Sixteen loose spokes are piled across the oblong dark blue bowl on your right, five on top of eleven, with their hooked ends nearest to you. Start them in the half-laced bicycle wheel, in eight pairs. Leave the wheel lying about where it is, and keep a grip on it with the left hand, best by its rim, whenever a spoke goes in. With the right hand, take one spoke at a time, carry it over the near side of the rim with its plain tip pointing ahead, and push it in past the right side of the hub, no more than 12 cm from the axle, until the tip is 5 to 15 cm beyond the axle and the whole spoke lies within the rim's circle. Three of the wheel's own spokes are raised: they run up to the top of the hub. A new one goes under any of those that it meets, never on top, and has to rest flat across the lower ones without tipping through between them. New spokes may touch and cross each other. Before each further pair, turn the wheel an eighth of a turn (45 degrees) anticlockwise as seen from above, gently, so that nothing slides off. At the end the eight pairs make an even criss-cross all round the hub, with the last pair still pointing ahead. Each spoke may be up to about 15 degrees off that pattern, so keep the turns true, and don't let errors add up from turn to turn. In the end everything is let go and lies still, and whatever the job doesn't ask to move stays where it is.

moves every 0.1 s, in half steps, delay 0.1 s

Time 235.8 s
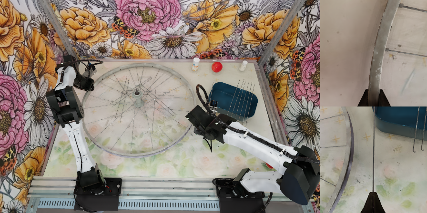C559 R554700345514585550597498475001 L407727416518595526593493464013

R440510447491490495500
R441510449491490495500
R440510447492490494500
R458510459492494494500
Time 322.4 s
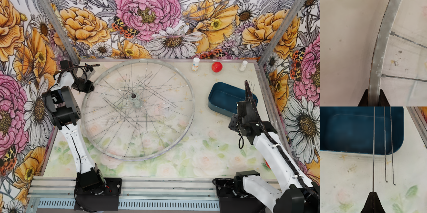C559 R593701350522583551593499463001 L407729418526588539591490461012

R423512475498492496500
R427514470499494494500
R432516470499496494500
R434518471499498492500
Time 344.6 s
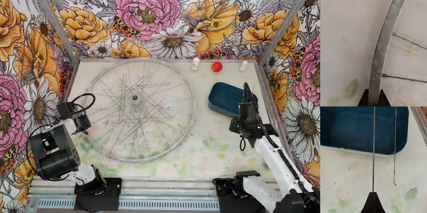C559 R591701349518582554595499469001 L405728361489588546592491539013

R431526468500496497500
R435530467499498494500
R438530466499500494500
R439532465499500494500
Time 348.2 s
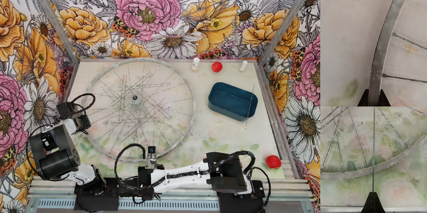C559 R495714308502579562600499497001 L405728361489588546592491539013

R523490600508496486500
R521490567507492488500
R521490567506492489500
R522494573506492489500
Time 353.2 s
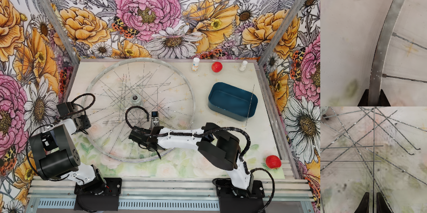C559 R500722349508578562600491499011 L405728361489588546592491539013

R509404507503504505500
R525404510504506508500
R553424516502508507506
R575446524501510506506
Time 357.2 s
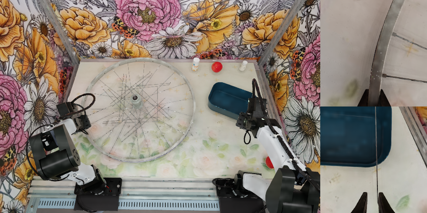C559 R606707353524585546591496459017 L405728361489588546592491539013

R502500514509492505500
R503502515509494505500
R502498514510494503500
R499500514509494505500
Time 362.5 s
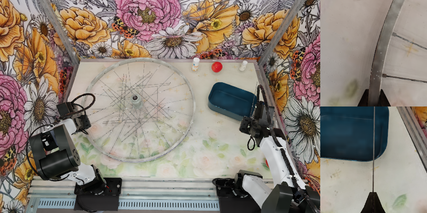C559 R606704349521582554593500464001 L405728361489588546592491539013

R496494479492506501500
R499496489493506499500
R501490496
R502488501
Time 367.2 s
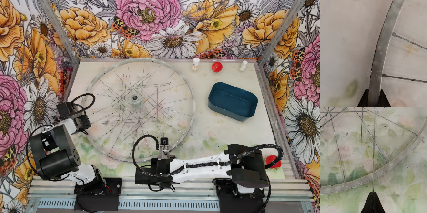C559 R506712313500578562600500500001 L405728361489588546592491539013

R475512467507504485500
R476514466507504485500
R483514474507504485500
R490514484507504485500
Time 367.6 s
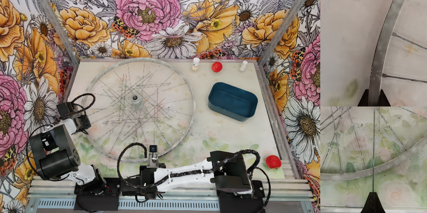C559 R495713306500578562600501500001 L405728361489588546592491539013

R501512496506504482500
R509506525506504482500
R516504548506502482500
R526500577506502482500
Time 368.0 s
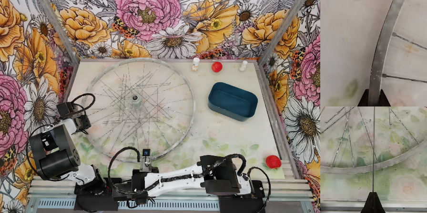C559 R490714304500578562600501499001 L405728361489588546592491539013

R527498598508500483500
R524494608508498486500
R522496579508496486500
R523494574507494488500
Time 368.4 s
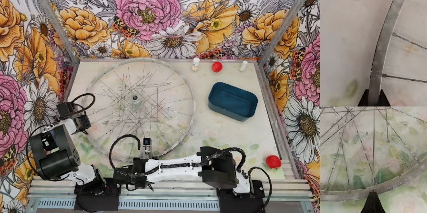C559 R491714316504578562600498495001 L405728361489588546592491539013

R522494579507494488500
R524496593506494489500
R524494583507496491500
R524498583505496491500
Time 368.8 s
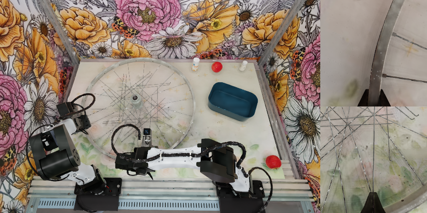C559 R491715328505577563600497496001 L405728361489588546592491539013

R519500576505494491500
R519502576505494491500
R521506570502496491500
R521510554500496490500
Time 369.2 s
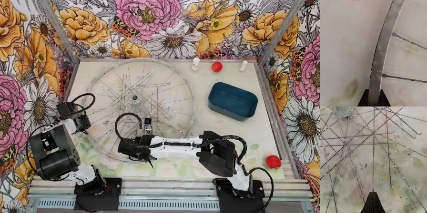C559 R491715339504577564600498496001 L405728361489588546592491539013

R518518539500494490500
R515524530499494489500
R516528525497496490500
R520534523496498489500
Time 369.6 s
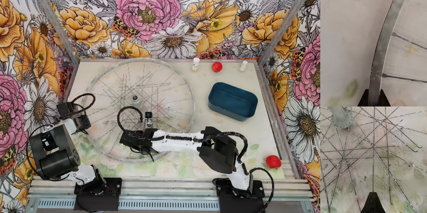C559 R492714345504576565600498497001 L405728361489588546592491539013

R521538522496498489500
R522540520494498488500
R522542517494498488500
R523542516494498488500
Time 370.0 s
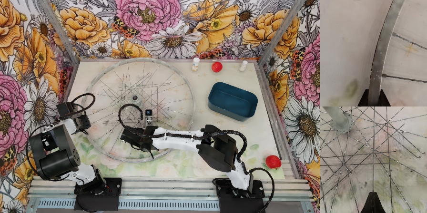C559 R491715349503575566600498497001 L405728361489588546592491539013

R524540511494498488500
R523538506494498488500
R523536503496498486500
R524536501496498486500
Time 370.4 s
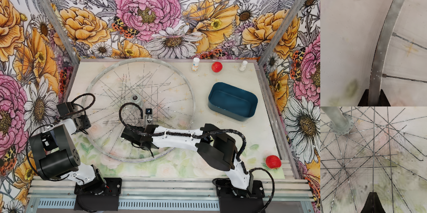C559 R491716350502575566600499498001 L405728361489588546592491539013

R527536501496500486500
R527534501496500486500
R524528501494500488500
R516518502496500492500
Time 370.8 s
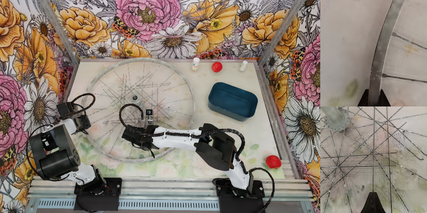C559 R493718350505576565600496498001 L405728361489588546592491539013

R508506499
R504502498
R502500497
hold
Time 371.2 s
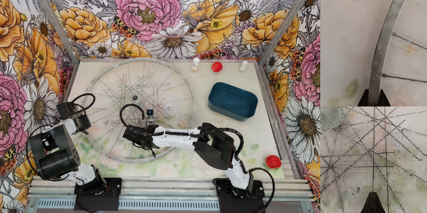C559 R494720351506576564600493498001 L405728361489588546592491539013

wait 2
R498502499
R498506499
R497512500
R497516500
R496516499500500500507
R494514501502500501507
R494508501500500503510
R493504502502500504508
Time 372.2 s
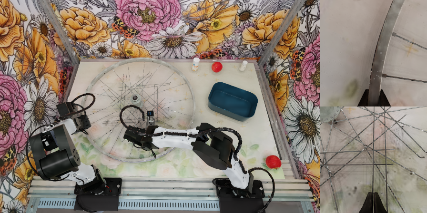C559 R495722350508577563600492498005 L405728361489588546592491539013

R493502502
R493502502
R493500502
R494500501
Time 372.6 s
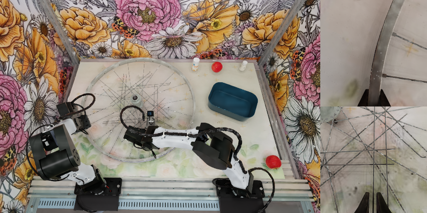C559 R495723350507577564600492498011 L405728361489588546592491539013

R497498500
R498496499
R498484499 L500502500
R497472498 L500502500501500498500
R497446495 L500504500
R494422495 L500506500
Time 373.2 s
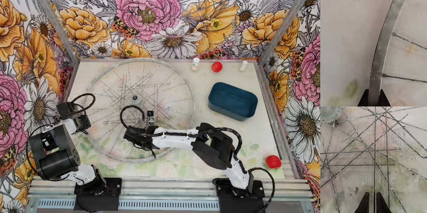C559 R495722351507577564600492498011 L405728361489588546592491539013

R502406497 L500508500502502497500
R517396498 L500508500
R545398497 L500508500502502497519
R564404499503500505500 L502508501502502497519
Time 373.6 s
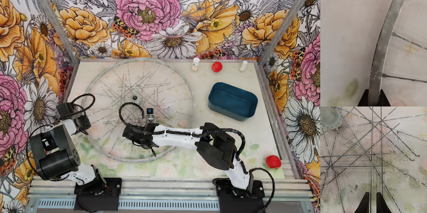C559 R496715350508577563600491498011 L405728361489587547591490539016

R577420499 L504510498500504497513
R586436504 L515508491494510498506
R586446504 L518504486491510498506
R580450502 L517500485490510497500
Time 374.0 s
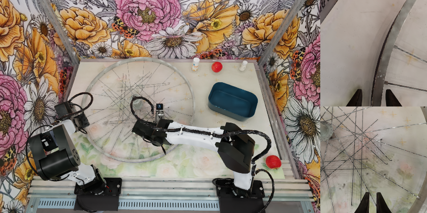C559 R507706350508577564600491497011 L403727363487585551590488542034

R580454502501498506513 L517478485491510498500
R579458503502498507513 L514452488493510499500
R576466504502498507507 L512436494494510501500
R575468505504496508511 L508432493494510501509
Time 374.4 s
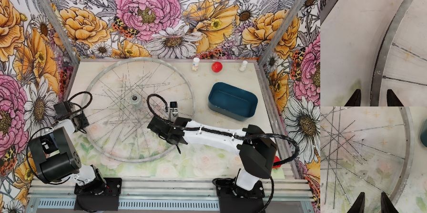C559 R522703350510577563599490497024 L403723362488586550590488542036

R575470505504496508511 L508440483490510497509
R578470505504496508506 L507446475485510496505
R579470506504496508511 L504448472487510497510
R576472507504496508511 L504450472487512497510
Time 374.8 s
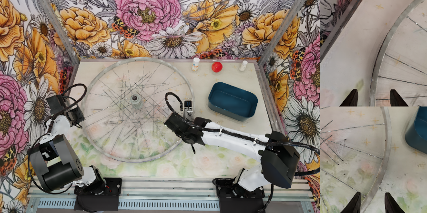C559 R537701350510578562599490496037 L401712364487585552589488543047

R572474506504494508506 L505456474487514497506
R548476504504494508500 L509468476488514499500
R538478504505492507508 L514482478490514497500
R529480505505492507508 L519494479490514497500
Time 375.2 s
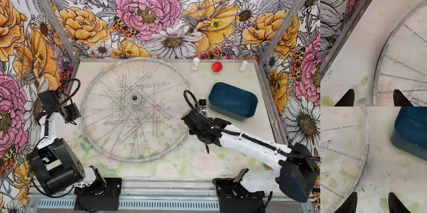C559 R549700350510578562599491496047 L399704363487585551589488543054

R530482503505494507505 L517496485491512498500
R525478504505496507500 L513494490494512501500
R518478504505496507500 L512492491494512501500
R515480504505496507500 L512492491494512501500
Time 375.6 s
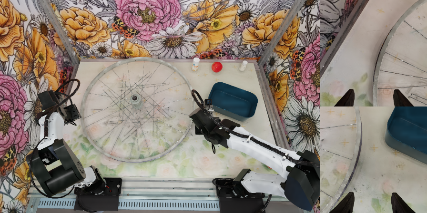C559 R555700350509578562600491497053 L400705361489586549589487543054

R515482504505496507500 L512492491496512502500
R508482503505496507500 L511492493496510502500
R506480505507496508500 L509496495497508500500
R506480505507498508500 L505498497
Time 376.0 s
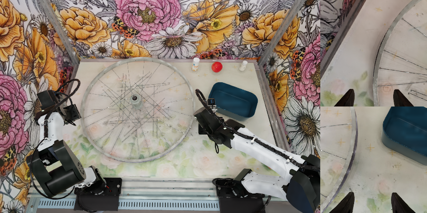C559 R558700350509578561600490498053 L400703361490587548591488540054

R509480505507498508500
R505480504507498508500
R499482504507498508500
R495482503507498508500
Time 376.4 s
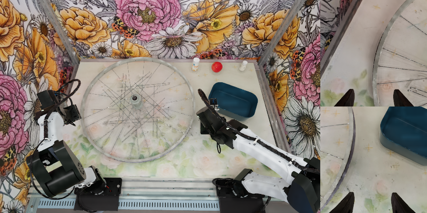C559 R560700350509579561600491498053 L401703360491588548592489538054

R495482503507498508500
R496482505507498508500
R496482505507500508500
R496482505505500507500
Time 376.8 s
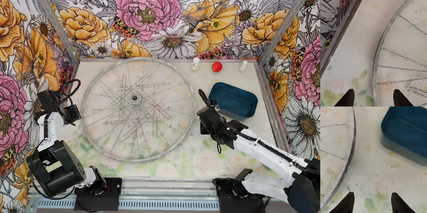C559 R560699350508578562600491498053 L401703360491588548592489538054

R496490502
R498494503
R498494503
R498494503
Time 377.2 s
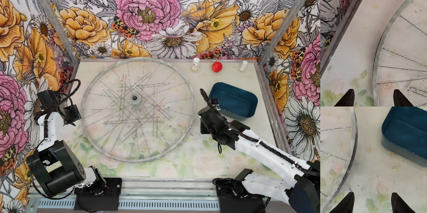C559 R559698351506578563600493499053 L401703360491588548592489538054

R499494502
R499494502
R499494502
R499496502
R499496502
R499496502
R499496502
R499496502
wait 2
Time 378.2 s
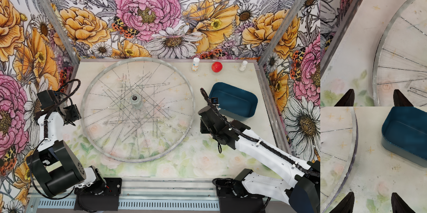C559 R559697351506577563600494498053 L401703360491587548592489538054

hold
hold
hold
hold
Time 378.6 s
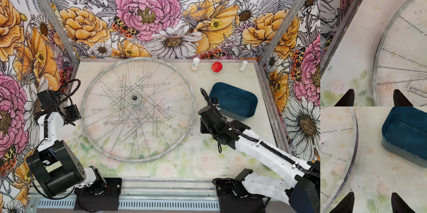C559 R559697351506577563600494498053 L401703360491587548592489538054

hold
hold
hold
hold
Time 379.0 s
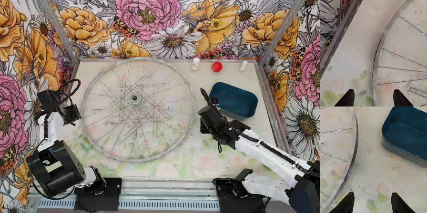C559 R559697351506577563600494498053 L401703360491587548592489538054

hold
hold
hold
hold
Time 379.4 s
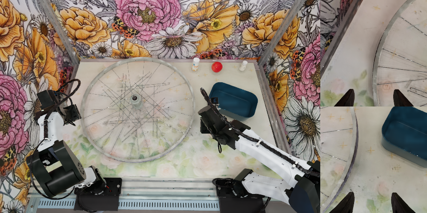C559 R559697351506577563600494498053 L401703360491587548592489538054

done
